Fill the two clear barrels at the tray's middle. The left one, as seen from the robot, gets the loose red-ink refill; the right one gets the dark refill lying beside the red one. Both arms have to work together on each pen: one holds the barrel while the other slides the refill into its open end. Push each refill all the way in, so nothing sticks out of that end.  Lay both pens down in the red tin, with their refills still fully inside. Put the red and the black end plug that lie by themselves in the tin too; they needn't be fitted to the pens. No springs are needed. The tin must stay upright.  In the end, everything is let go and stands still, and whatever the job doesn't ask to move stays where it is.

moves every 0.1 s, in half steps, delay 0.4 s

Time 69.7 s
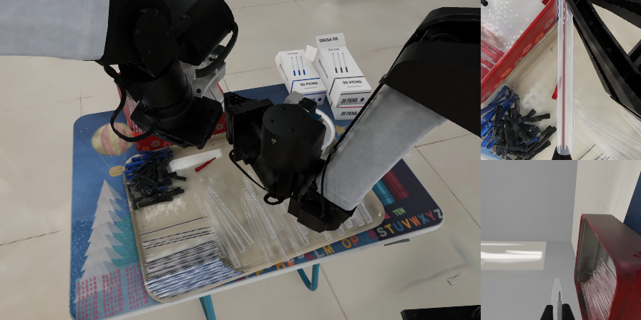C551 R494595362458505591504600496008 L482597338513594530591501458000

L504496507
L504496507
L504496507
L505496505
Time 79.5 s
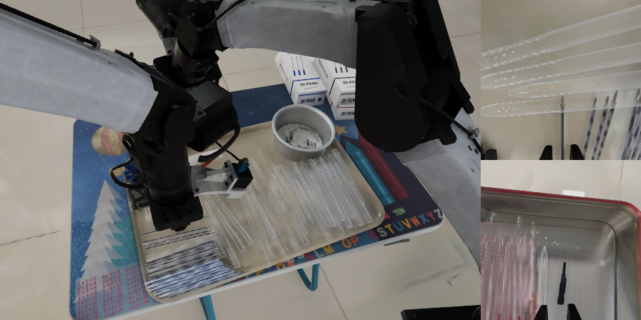C551 R474607383477583551588496546016 L476622316500600499534499406015

R522444478500480508500 L498504500
R512446484502484509500 L498504500
R510446486502488509500 L498506500
R509446488502488509500 L498506500
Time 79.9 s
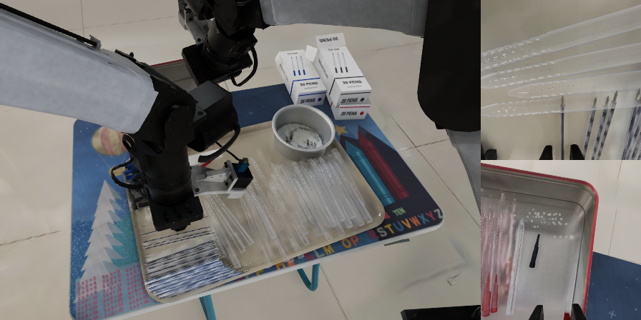C551 R486601380475586546585496553023 L476622316500600499534499406015

R512448486502490509500 L498506500
R513448487502490509500 L498504500
R513448487502490509500 L498504500
R511448488502490509500 L498504500
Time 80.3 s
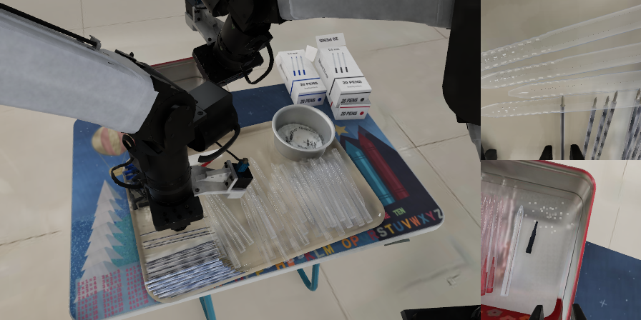C551 R489600378474586543582496558023 L476622316500600499534499406015

R507450489502492509500 L498506500
R502452490502494509500 L498506500
R500456490502494509500 L498504500
R498456489502496509500 L498506500
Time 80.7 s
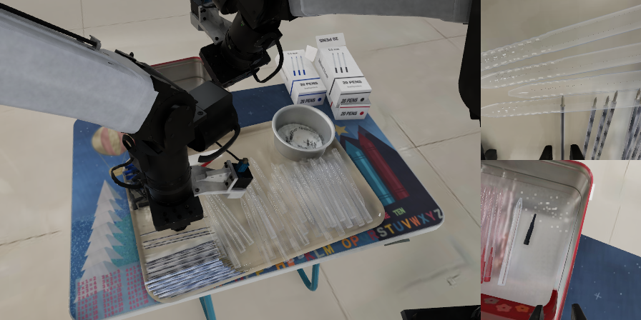C551 R492599377473587542580497560023 L476622316500600499534499406015

R498456489502496509500 L498506500
R498454491502496509500 L498504500
R499460494502496509500 L498506500
R501476494 L498506500
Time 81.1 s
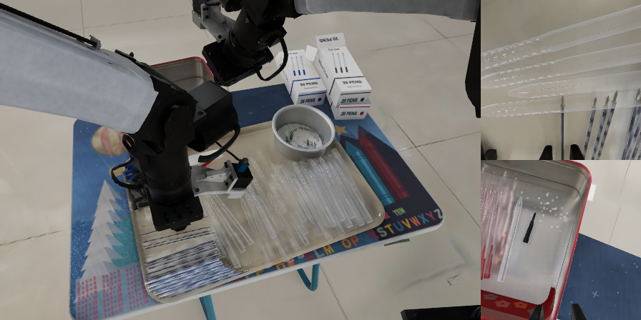C551 R492599377472587541579497561023 L476622316500600499534499406015

R503496497 L498506500
R503512497 L498506500
R501514496 L498504500
R500512498 L498506500
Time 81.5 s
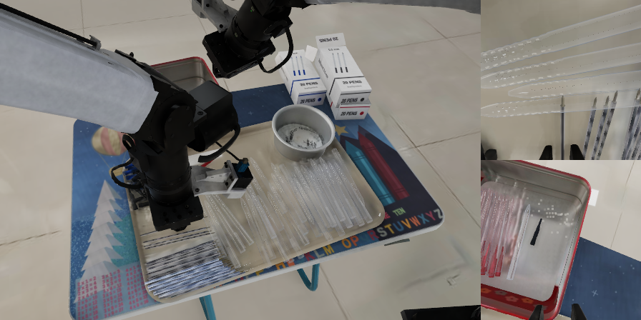C551 R492591377467584543579499562023 L476622316500600499534499406015

R500508500 L498506500
R500508502 L498504500
R500508502 L498506500
R500508502 L498506500
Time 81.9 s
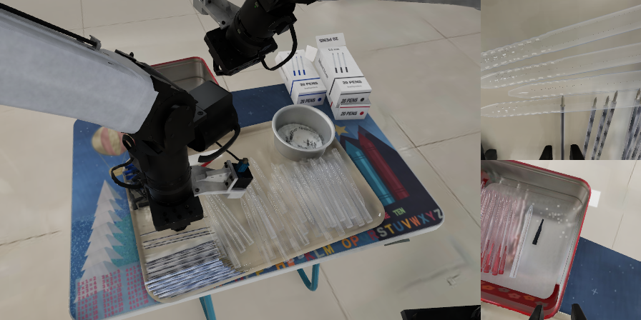C551 R492592376467585542578500562023 L476622316500600499534499406015

R500508502 L498504500
R500506502 L498504500
R500506502 L498502500
R500506502 L498500500
R500506502 L498500500500500502485
R500506502 L498500500500500502485
L501500496
L501500496
L501500496
L501500496
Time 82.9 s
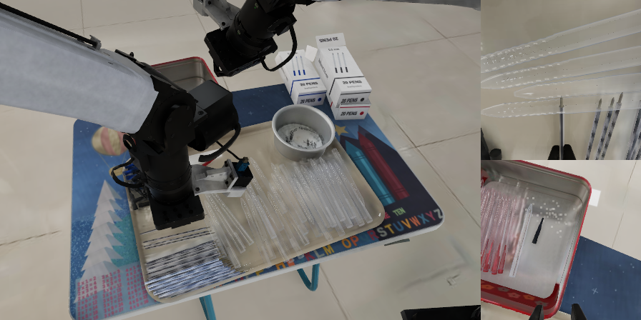C551 R492592376467585541578500562023 L476622316500600500534501406003

L501500496
L501500496
L501500496
L501500496
hold
L501500496
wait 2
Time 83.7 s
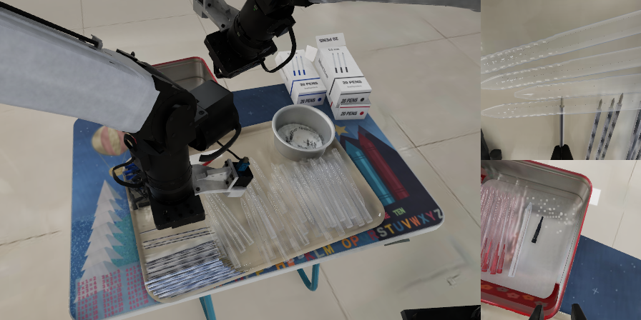C551 R492593376468585541578500562023 L476622316499600500534500406001

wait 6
L500498498501502494499
L502494499503502488499
L514492501503502486499
L523490506504500484499
L528490511506500485499
L528488511504500484499
L532488514505500487499
L533488518505498487499
L536488521507498487499
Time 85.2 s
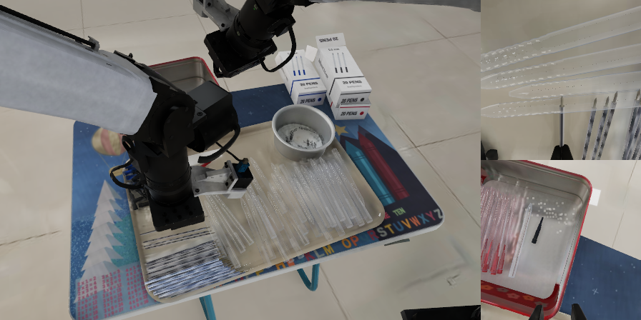C551 R492593376468585541578500562023 L476622316501600500533500406001

L539488526507498487499
L539488528509498490499
L534488529509498490499
L528490527511498490499
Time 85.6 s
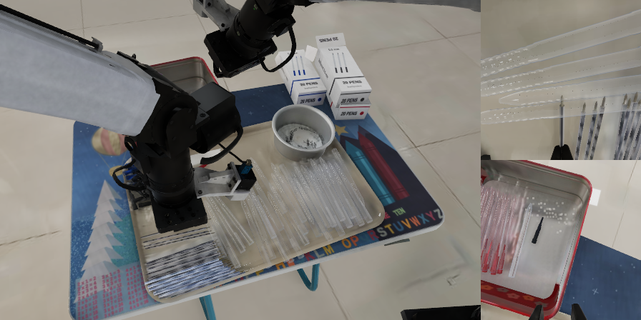C551 R492593376468585541578500562023 L478622315502600498532497405001

L523490526511498490499
L521490526511498490499
L521490526511498490499
L521488526511498490499
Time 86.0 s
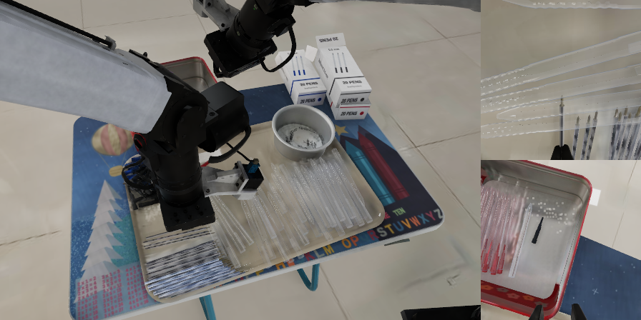C551 R492593376468585541578500562023 L481622315503600497532496405001

L521490526511498490499
L519490525511498490499
L514490520508498494499
L505492512505500495499
L501494506
L494496501
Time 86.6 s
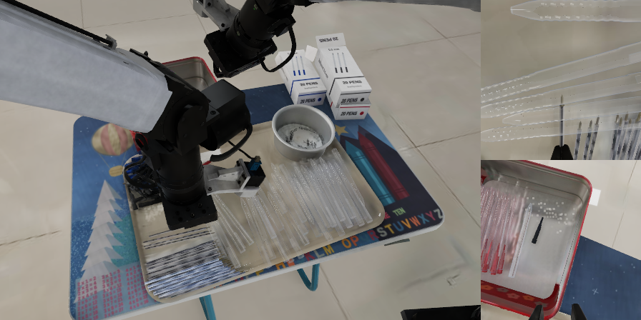C551 R492593376468585541578500562023 L482622316505600499533497406001

L492496498
L494496499
L495496497
L495496497
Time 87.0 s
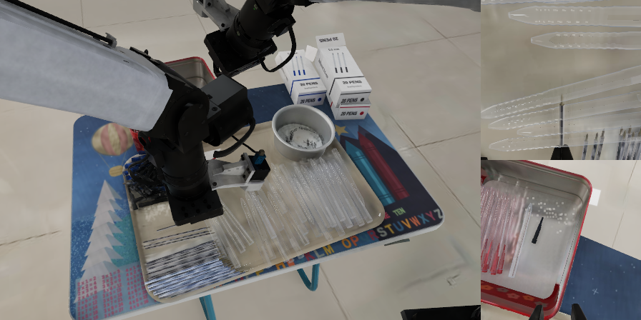C551 R492593376468585541578500562023 L484621318508600502533499406001

L495496497
L495496497
L495498497
L495500497
L495502497
L495502497
L499500498
L500496500
L504492501
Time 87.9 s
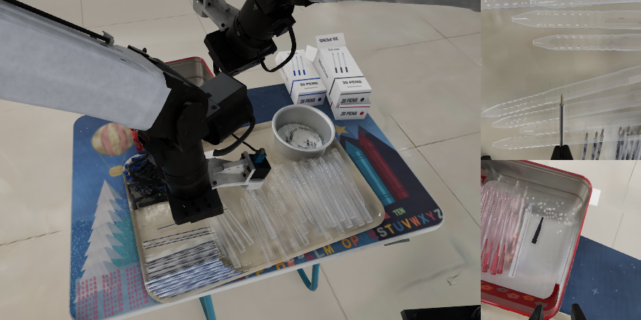C551 R492593376468585541578500562023 L484621318508600502532499405001

L509486504
L515474508
L518466510
L513450505501494502499
L506436499499490504499
L489424487498482510499
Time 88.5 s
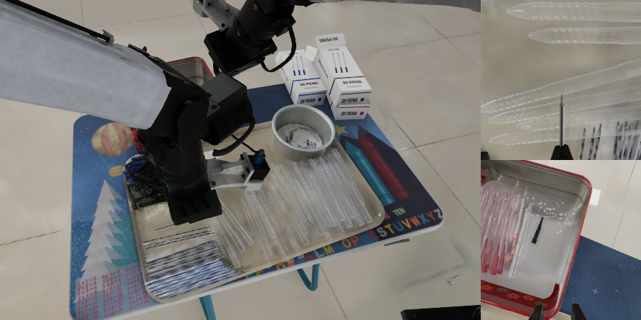C551 R492593376468585541578500562023 L484620318507600501532499405001

L473418475494474515499
L468440472494476515499
R501502486502504500500 L452454462494472515499
R505504472502506500500 L437466454495470513499
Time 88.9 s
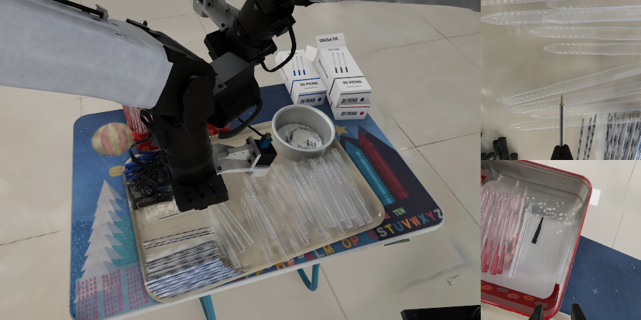C551 R492593376468585541578500562023 L486613319508600502534499406001

R507506463502508500500 L433470453497468514499
R511500437505514503500 L424478449497468512499
R508482422512518509500 L420486448495466511499
R511476412516522512500 L415490445496466509499
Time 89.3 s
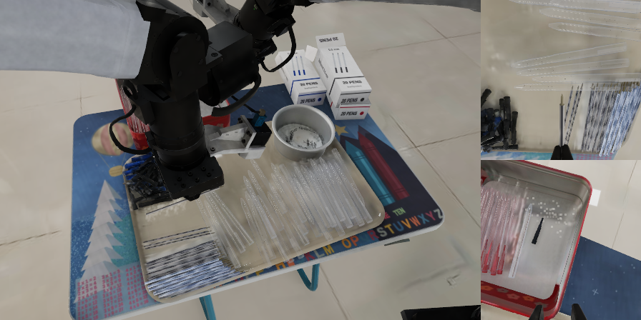C551 R492594376468585541579499562023 L481601315505600500546498411001

R509474418517526514500 L418488449498466508499
R512482425517528514500 L423488453498466508499
R516490426515530514500 L424490455498468508499
R515488448514526512500 L442496468496474509499
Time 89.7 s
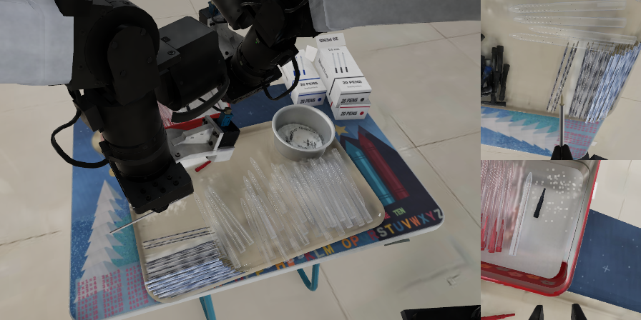C551 R495599365472586542581498559023 L472597307503600500556498417001

R516494448512524511500 L453500472496480509499
R521498445512524511500 L462502479496484509499
R529510429512524509500 L462502479496484509499
R521504445510518509500 L471502485498488508499
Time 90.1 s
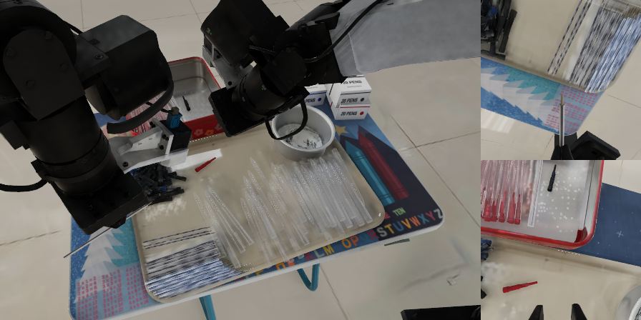C551 R496600351473583549585497552023 L461594300504600501568498426001

R523508456508516508500 L480504491498492508499
R524512467508514508500 L484506496498494508499
R529518464507512506500 L488508499498494508499
R523516462507508506500 L489508502498494508499
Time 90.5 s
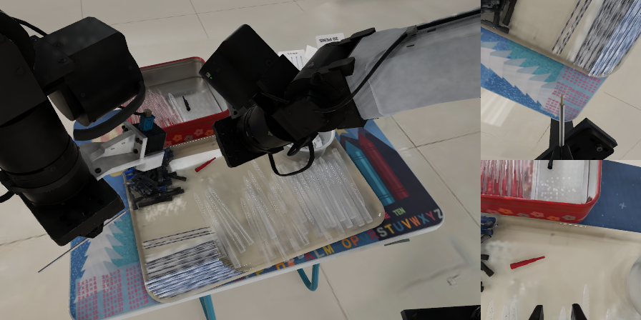C551 R499603339475581553589497546023 L456593296504600500573498432001

R517508471506508508500 L489508502498494508499
R514500483506508508500 L491506502499496506499
R512498486506508508500 L494506501
R512498486505506505500 L496504499
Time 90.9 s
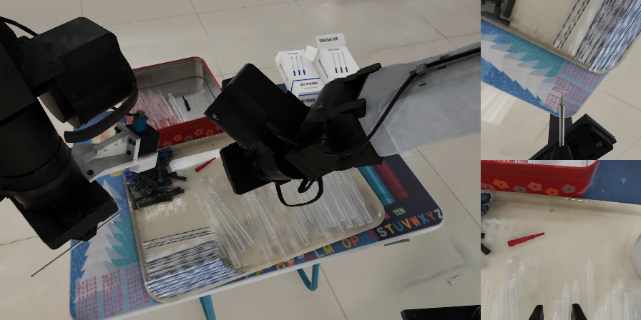C551 R502607334477580555590497543023 L456593296503600500574498432001

R514500483505506503500
R516500483505504503500
R516502483505504503500
R518502484505504503500
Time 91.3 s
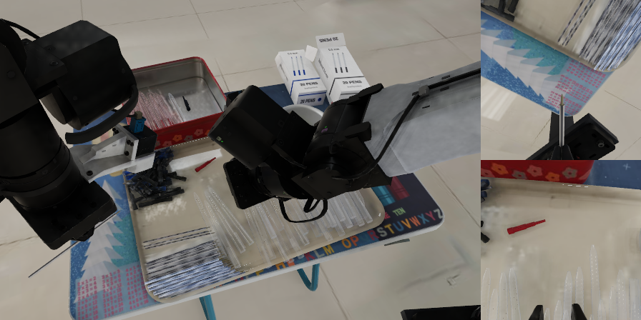C551 R503610331476579556591498541023 L454593296501600500575499434001

R513498487503506503500
R512494493503506503500
R511490496503506503500
R511490496503504503500
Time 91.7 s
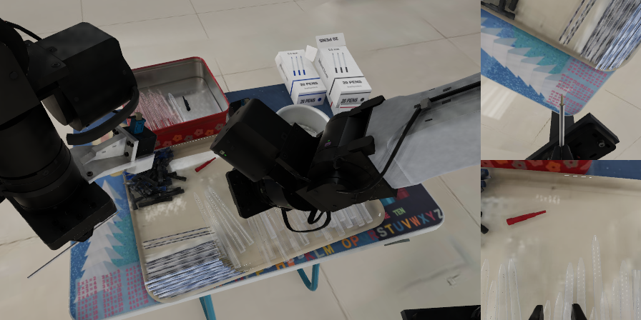C551 R504611329476579556591498542023 L454593296500600499575499434001

R511490496504504501500
R511490496506504501500
R511494496
R509500496
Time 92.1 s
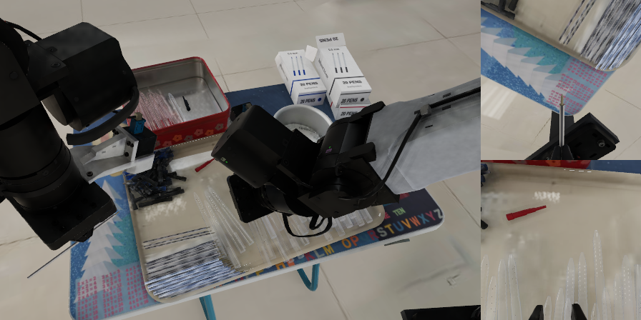C551 R504612328476579556591499541023 L454593296500600499575499434001

R506502499
hold
hold
hold
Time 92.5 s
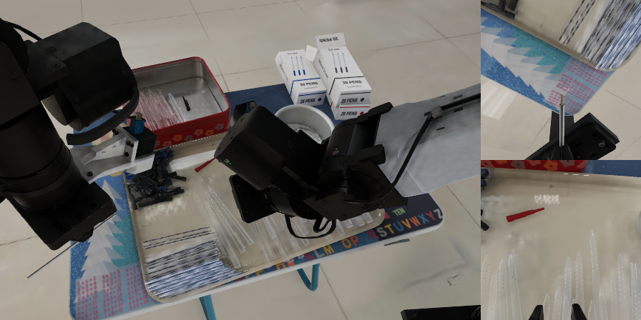C551 R505610328476578558592499540023 L454593296500600499575499434001

hold
hold
R500512508498502500500
R501522515
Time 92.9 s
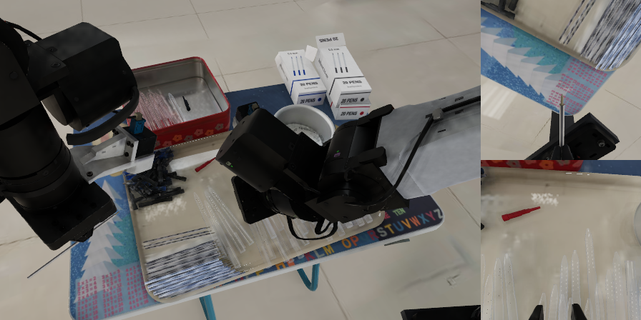C551 R505611328476578559592498539023 L454593296500600499575499434001

R501536523498504500500
R502548525498506500500
R505552524497504497500
R504544517
R499534514499502498500
R498534510
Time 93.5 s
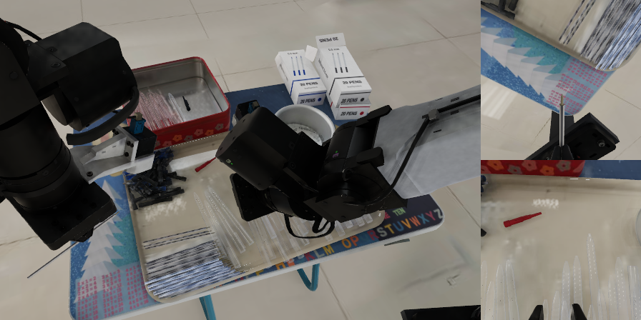C551 R505612330476577560593500537023 L454593296500600499575499434001

R498536508
R500534508
R502534509
R504534507
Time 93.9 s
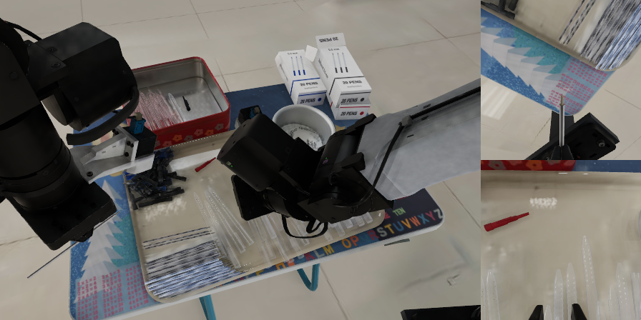C551 R505616332477576560593500536023 L454593296500600499575499434001

R507532506495500495500
R507528504495498495500
R505524503495498495500
R506522501495498495500
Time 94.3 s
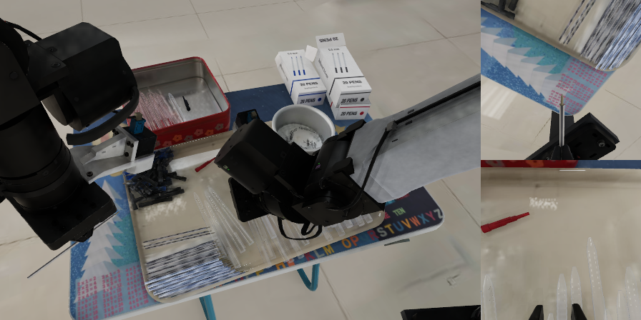C551 R504619333477576561594501535023 L454593296500600499575499434001

R504524499495498495500
R504524499496498493500
R504520499495498495500
R502512499
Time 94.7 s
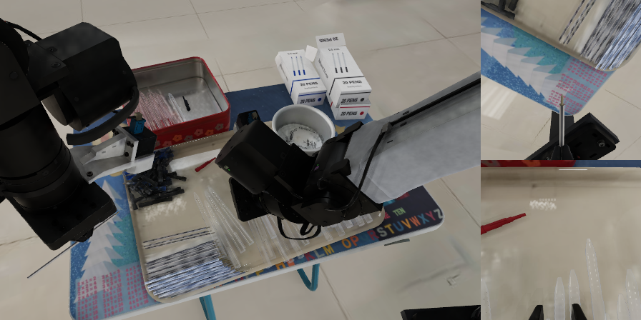C551 R505619334477576561594501535023 L454593296500600499575499434001

R502508499
R503508497
R503508497
R503508497
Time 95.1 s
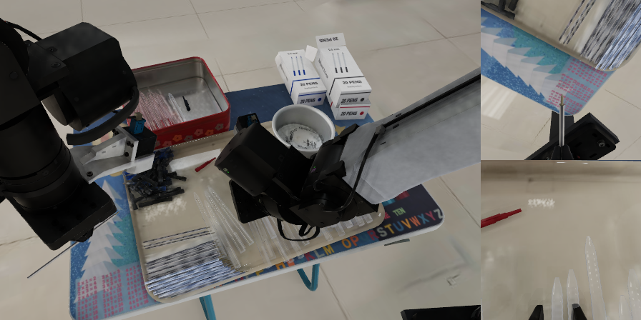C551 R505621334478577560594500535023 L454593296500600499575499434001

R503508497
R503508497
R503508497
R505506497
R505506495
R505506495499500496477
R505506497499500496477
R509506496499500496492
R511506496499500496492
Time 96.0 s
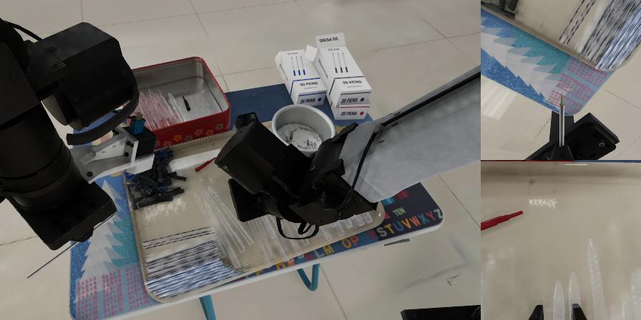C551 R505621334477577560594500535023 L454593296500600499575499434001

R509506496499500496492
R509506496
R509506498
R509506498
R509506498
R507506498
R507506498
R507506498
R507506498
R507506498
R507504498
R507506498
R507504498
R507506498
R507504498
R507500498
R507496498
R505480497
R502464499
R500436502497502503492
R492410508496504516492
R478384524496510536492
R458362539497516557492
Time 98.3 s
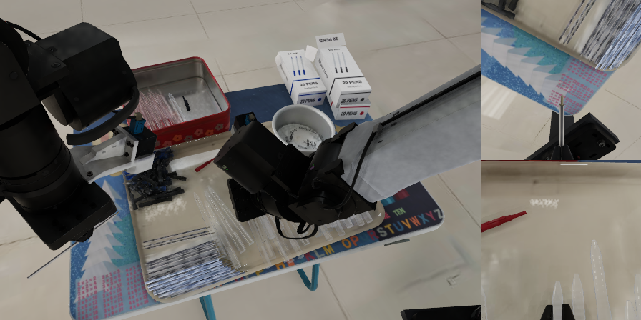C551 R504621334477577559593500536009 L454593296500600499575499434001

R443374540503514556492
R437386540504518563492
R436400542505520567492
R435400550505526575492
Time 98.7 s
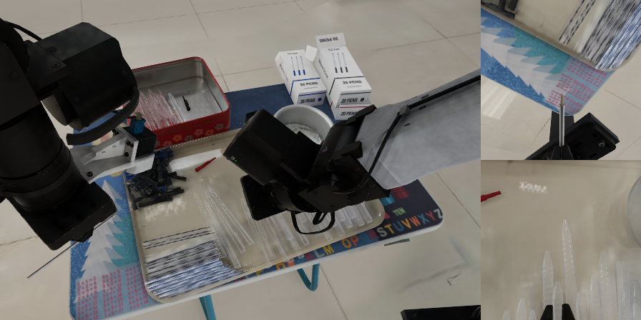C551 R511617332483583554594497533009 L454593296500600499575499434001

R432390560509530582492
R430390559512532585492
R431390557512532585492
R430386559514532588492
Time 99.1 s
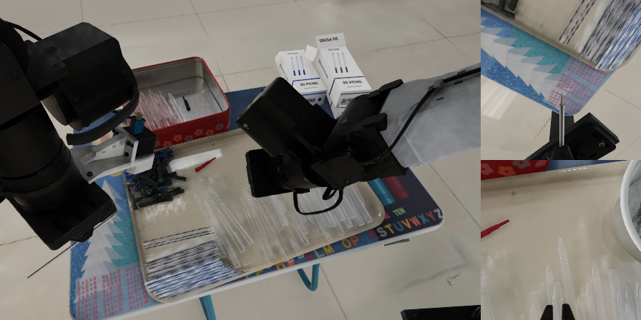C551 R510612335477583551596512524009 L454593296500600499575499434001

R431380564514532588492
R433380564516532588492
R435380565516532588492
R438390561520530587492
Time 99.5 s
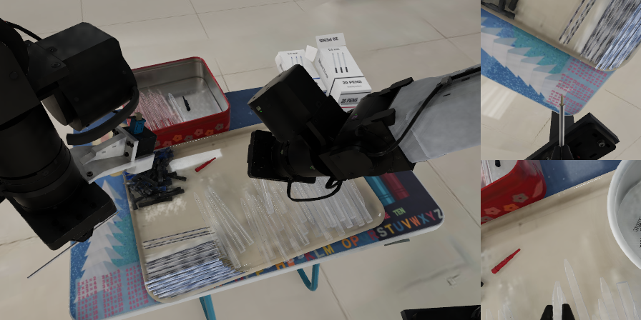C551 R507610340466577554593537506009 L454593296500600499575499434001

R440398560525530586492
R445406559527530585492 L512500511500496500499
R449402560531532586492 L522500522500494500499
R450392562535532585492 L541500543500486500499
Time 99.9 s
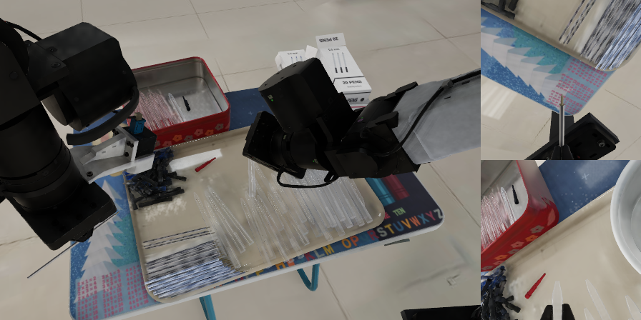C551 R504605346457566561580559492009 L454593296500600499575499434001

R452386563537532585492 L561496562502480499499
R456382553538526575492 L560494560505482495499
R458380547536524574492 L565494563507480496499
R461382544536524574492 L567494563507478496499
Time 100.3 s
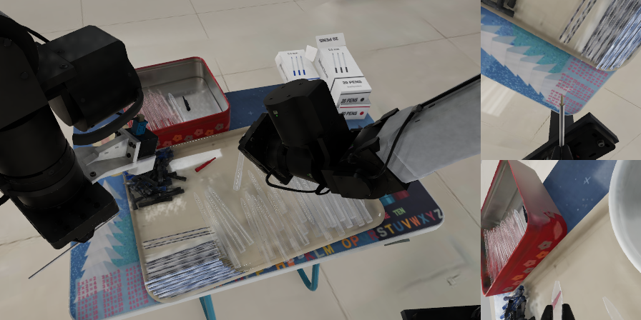C551 R501609350453555569564575484009 L455594297498600496577499436001

R464388541533522570492 L566494561505480495500
R468392540533522570492 L564498560505480495499
R468386538533522570492 L557498555505480497499
R468384538533520568492 L555496552505482497499
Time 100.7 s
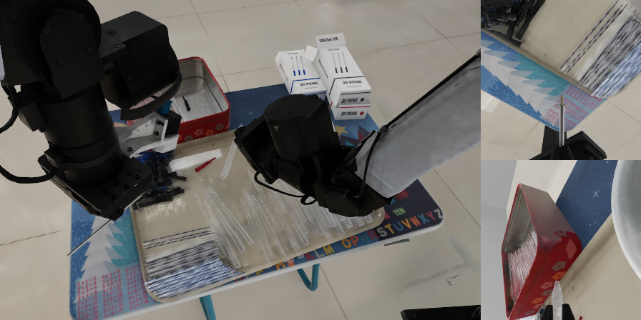C551 R499608355452540578546587483009 L463594306498600496582500443001

R468382531531516561492 L542498539503488497499
R469380527530514556492 L533498535503492497499
R472384524527510552492 L527498533503494497499
R472394522526508547492 L527498535502494499499
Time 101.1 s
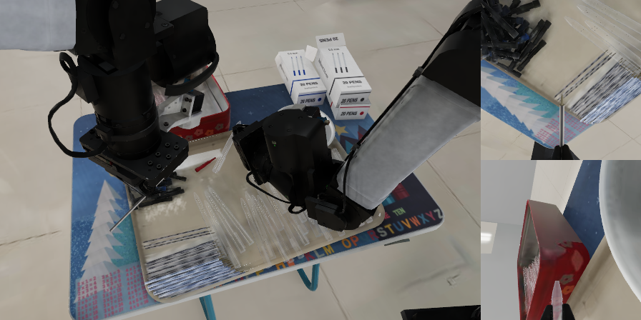C551 R498609358455530584532593484009 L472595314499600498587500451001

R475402519524508545492 L521498532
R475406519523506542492 L518498529
R476404515521506540492 L515498522
R476404515522504538492 L513498524
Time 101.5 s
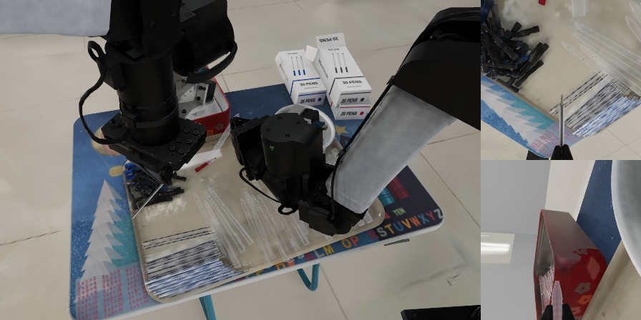C551 R497606360457522587523596487009 L475595318499600498589500454001

R474404512520502536492 L510500525
R474406512520502536492 L508500525
R479416509519502531492 L506500520
R488432505515500524492 L505500514
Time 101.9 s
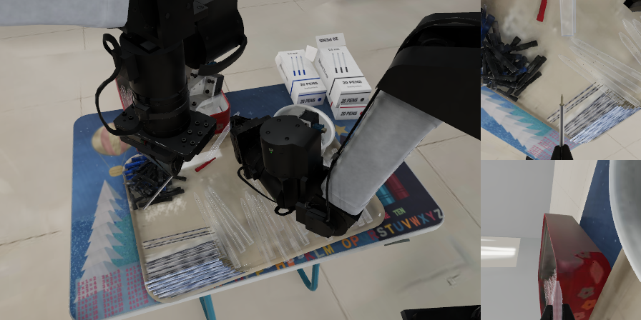C551 R497606360458520589520597487009 L477594321500600499589500454001

R495452503510500517492 L504500509
R498464501507500512492 L504500509
R500472502506500510492 L504500509
R500478502505500505492 L504500509
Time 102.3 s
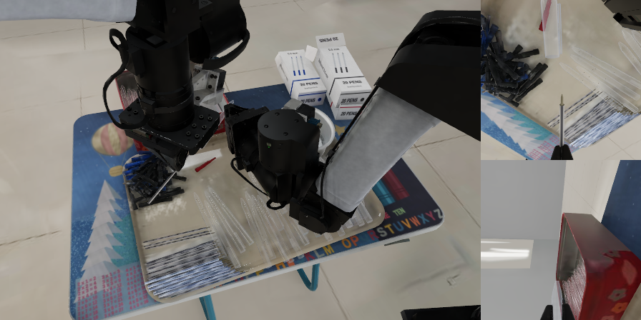C551 R494600362458512590511599492009 L478595323500600499589500455001

R498486501 L502500507
R500496500
R500502500
R500506500
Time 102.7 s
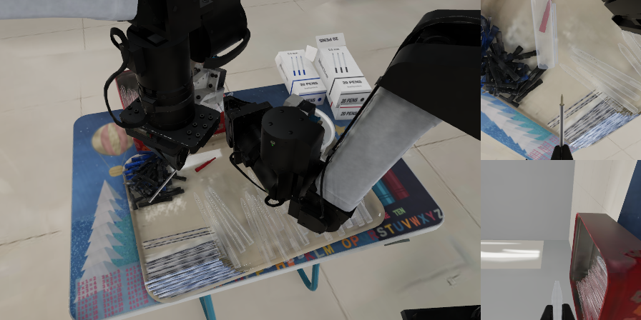C551 R494595362457506590504600496009 L479594324500600499590500456001

R500506500
R500506500
R500506500
R500506500
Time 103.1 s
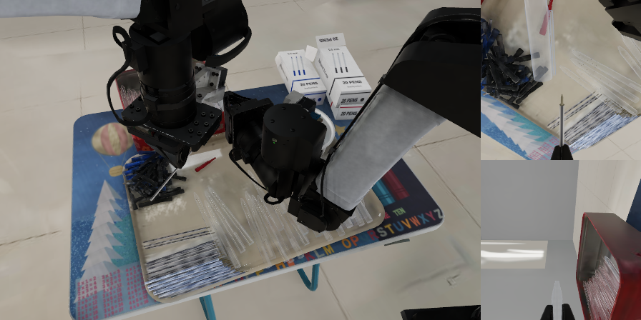C551 R494594362457504590503600497009 L479594324500600499590500455001

R500506500
R500504500
R500504500
R500504500 L495500505500496500499
R500504500 L490500508500494500499
R500504500 L489500510500492500499
L496500509
L502500511
L504502507
L503502505
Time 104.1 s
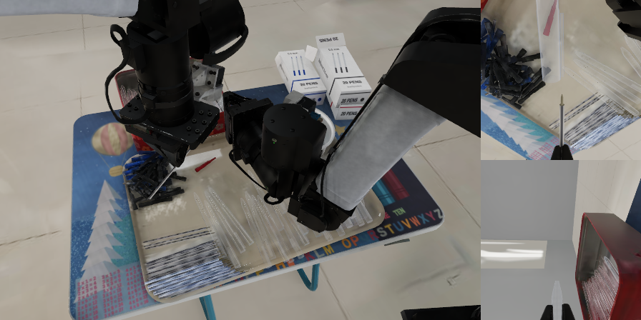C551 R494594362457505590504600497009 L478594325500600499590500457001

L500500500
hold
hold
L501500502
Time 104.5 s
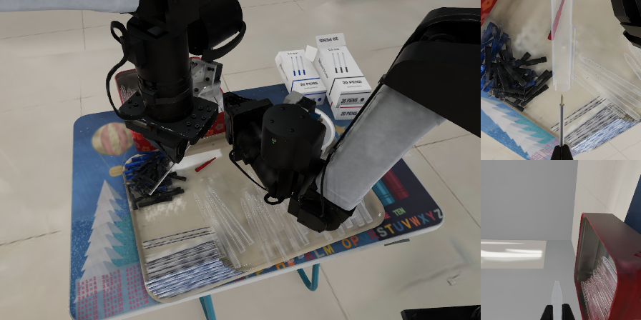C551 R494595362457505590504600497009 L478595327500600499591500458001

L503500505
L504500509
L505500512
L504502507
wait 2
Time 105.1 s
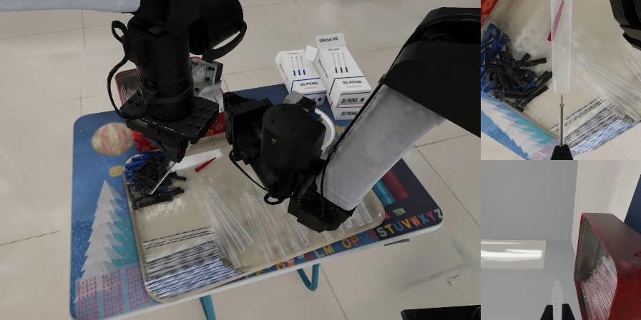C551 R494595362457505590504600497009 L478595327500600499591500458001

hold
L504500509
L508502518
L510502525
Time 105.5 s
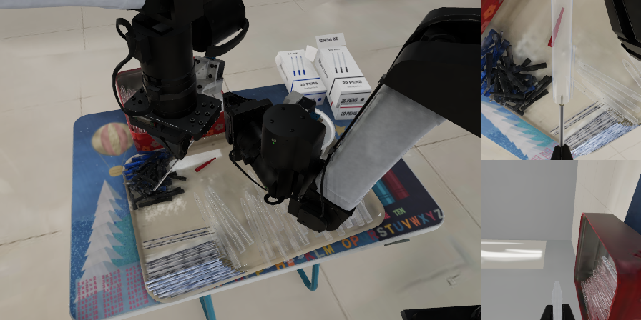C551 R494595362457505590504600497009 L479595328500600499591500459001

L511502523
L508500518
L507500514
L505500514
L505500514
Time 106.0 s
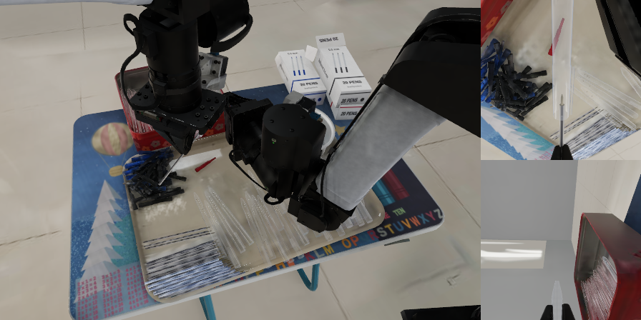C551 R494595362457505590504600497009 L480595332500600499591500459001

L506502516
L504502511
L501502506
hold
